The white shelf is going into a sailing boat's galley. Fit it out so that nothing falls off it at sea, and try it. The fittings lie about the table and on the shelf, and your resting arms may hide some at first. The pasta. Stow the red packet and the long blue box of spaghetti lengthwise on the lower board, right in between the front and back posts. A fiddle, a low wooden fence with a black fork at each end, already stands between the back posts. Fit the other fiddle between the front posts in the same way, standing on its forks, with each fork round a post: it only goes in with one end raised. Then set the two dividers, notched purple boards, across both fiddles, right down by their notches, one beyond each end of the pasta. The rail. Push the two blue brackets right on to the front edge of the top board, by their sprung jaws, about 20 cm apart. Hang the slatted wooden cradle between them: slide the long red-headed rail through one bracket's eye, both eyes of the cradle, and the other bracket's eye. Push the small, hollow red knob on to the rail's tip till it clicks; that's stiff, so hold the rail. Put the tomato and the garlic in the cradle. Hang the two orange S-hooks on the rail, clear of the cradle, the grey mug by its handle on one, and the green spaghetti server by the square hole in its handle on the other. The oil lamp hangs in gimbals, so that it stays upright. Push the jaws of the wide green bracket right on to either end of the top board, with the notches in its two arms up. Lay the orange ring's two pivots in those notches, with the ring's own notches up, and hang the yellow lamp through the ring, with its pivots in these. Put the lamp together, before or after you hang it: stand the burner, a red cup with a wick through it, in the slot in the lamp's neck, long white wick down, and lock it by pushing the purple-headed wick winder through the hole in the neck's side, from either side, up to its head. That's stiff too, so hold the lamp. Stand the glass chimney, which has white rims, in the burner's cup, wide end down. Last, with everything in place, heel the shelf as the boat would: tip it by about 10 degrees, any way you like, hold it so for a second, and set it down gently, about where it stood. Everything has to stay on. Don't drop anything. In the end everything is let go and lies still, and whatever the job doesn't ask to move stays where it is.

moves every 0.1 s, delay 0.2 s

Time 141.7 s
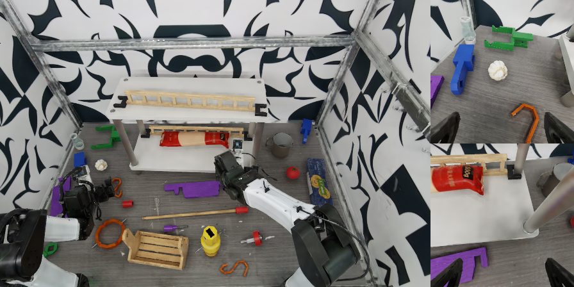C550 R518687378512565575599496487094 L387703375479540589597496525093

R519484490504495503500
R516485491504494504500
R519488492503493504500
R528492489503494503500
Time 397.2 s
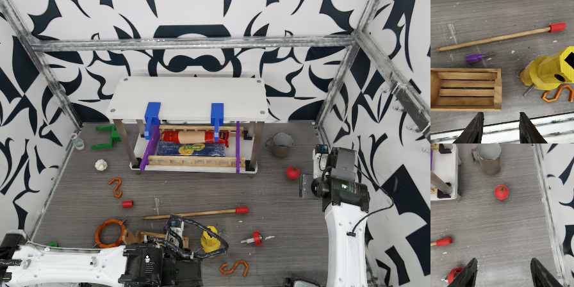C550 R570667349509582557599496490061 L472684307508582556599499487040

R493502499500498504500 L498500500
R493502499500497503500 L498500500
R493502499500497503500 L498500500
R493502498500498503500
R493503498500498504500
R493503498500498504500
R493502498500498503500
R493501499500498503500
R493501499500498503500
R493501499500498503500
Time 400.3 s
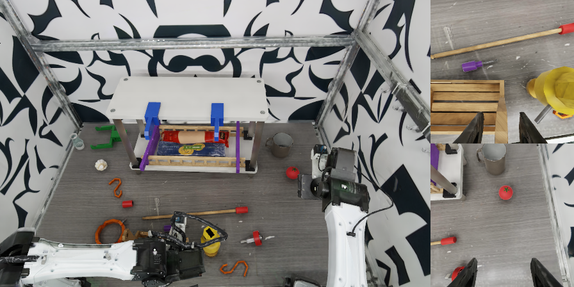C550 R569667350505581558600499492061 L472693314507581558599502486040

R499501498 L502503500
R499501498 L502503500
R500501498 L502503500
R500501498 L502503499
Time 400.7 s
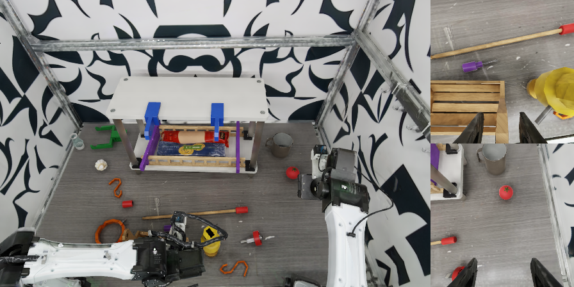C550 R569667350505581558600499492061 L472693314507581558599502486040

L502503499
L502503499
L502503499
L502503499
L502503499
L502503499
L502502499
L501502499
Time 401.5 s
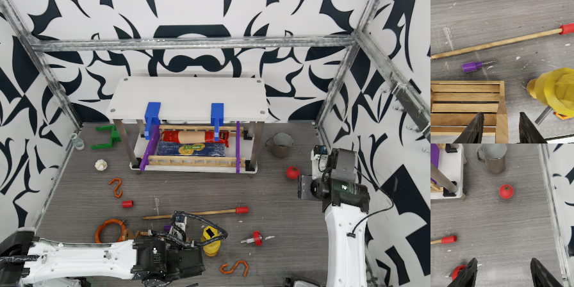C550 R568667349505582557600499492061 L472693314507582557599501486040

hold
hold
hold
hold
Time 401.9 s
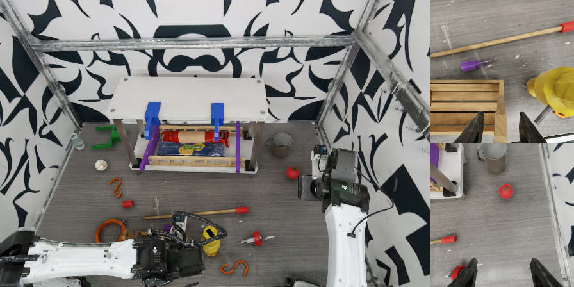C550 R568667349505582557600499492061 L472694314507582556599501486040

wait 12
L500500500501500500460
L500500500501500500460
L500500500501500500484
L500500500501500500494
L500500500501500500494
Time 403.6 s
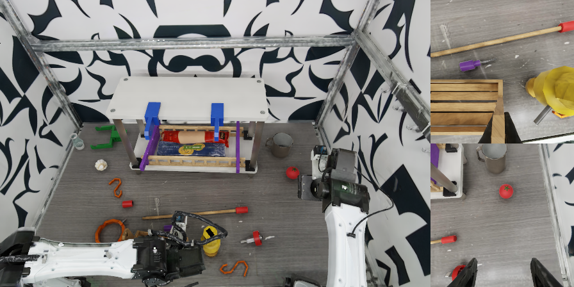C550 R568667349505582557600499492061 L473694314508582556599501486008

L499500500501500500494
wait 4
L497481505504500501494
L496462509508500502494
L497449510508500501494
L498439511509501500494
L497452508507501500494
L494468505505501501494
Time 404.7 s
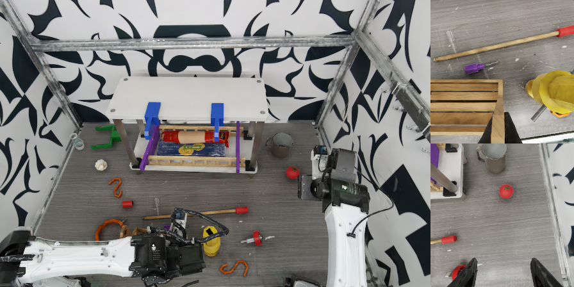C550 R568667349505582557600499492061 L473685315508581558599501486008

L494481503503500502494
L496484503
L500483502
L502482502502500499494
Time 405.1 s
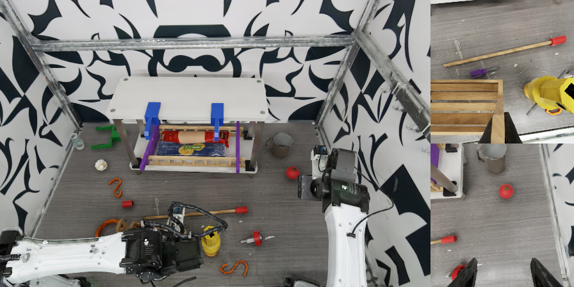C550 R568667349505582557600499492061 L472681316506580559599503485008

L502482502
L503482502501500498494
L503484501
L503485501
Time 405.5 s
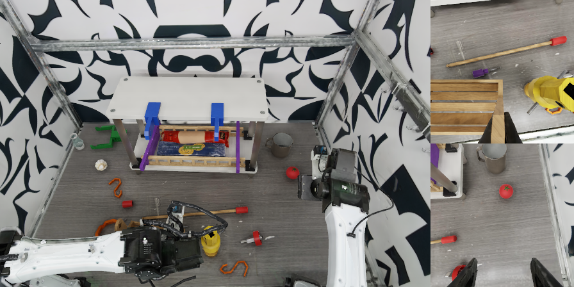C550 R568667349505582557600499492061 L472679316506580559599503485008

L503485500
L503485500500500498494
L503486499
L503487498499499498494
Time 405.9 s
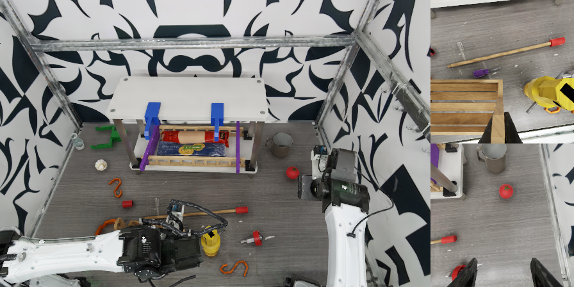C550 R568667349505582557600499492061 L471678316506580559599503485008

L503488498498499498494
L504488498498499497494
L504489498498500498494
L504489498
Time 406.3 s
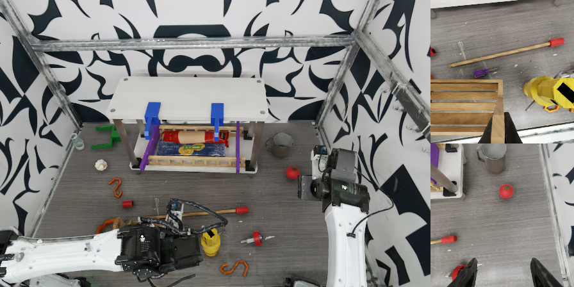C550 R568667349505582557600499492061 L472676315506581558599502486008

L504490498
L504491499
L503492499
L503492500
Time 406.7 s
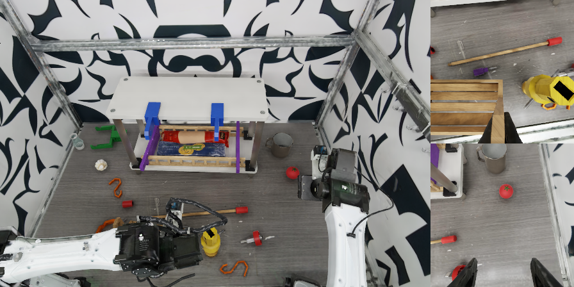C550 R568667349505582557600499492061 L472675315507582557599502486008

L504492500
L504492500
L504492500
L504492500
L504492500
L504492500
L503493500
L502497500
hold
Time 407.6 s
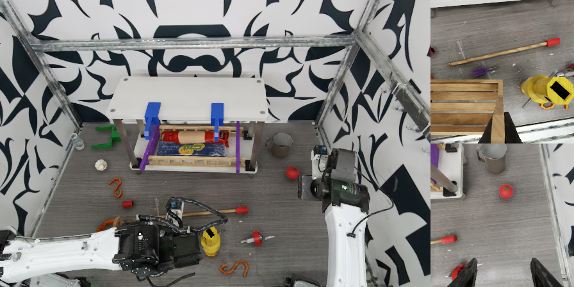C550 R568667349505582557600499492061 L472674315508582557599501486008

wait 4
L502502514500499499494
L503505529
L505507539500499500494
L508508544501499500494
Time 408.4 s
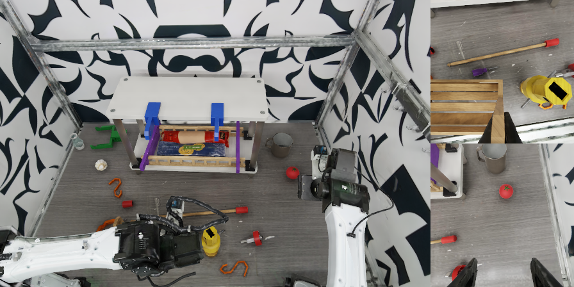C550 R568667349505582557600499492061 L472674317507582557599501487008

L512508543501501500494
L515505542502501499494
L517502544502500498494
L518502544502500498494
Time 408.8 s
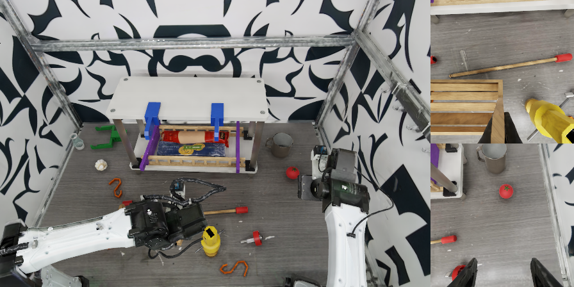C550 R568667349505582557600499492061 L472678331501583556600503493008

L518502543502499498494
L517503544502499498494
L516502544502498498494
L516501544502498497494
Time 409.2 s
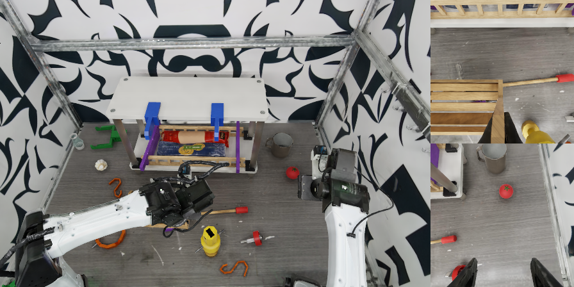C550 R568667349505582557600499492061 L477680345499583556600503497008

L514502545502497498494
L512504545502497498494
L511505544502497498494
L506510539501498498494
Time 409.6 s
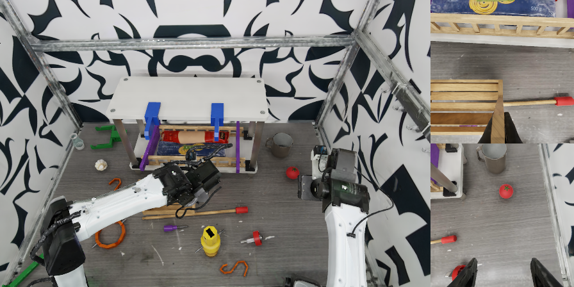C550 R568667349505582557600499492061 L480682358496582556600503503008

L503511532501499498494
L501511525
L503510517
L506510512502502497494
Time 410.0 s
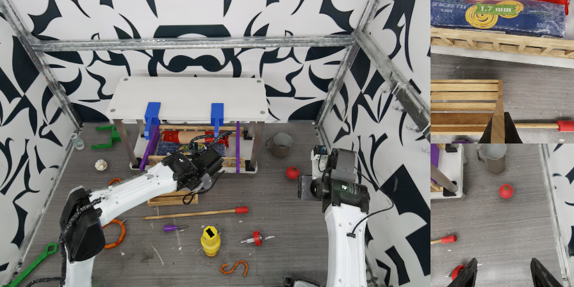C550 R568667349505582557600499492061 L480687368493583555600503508008

L506510508502502498494
L504511505
L501513504
L501513503
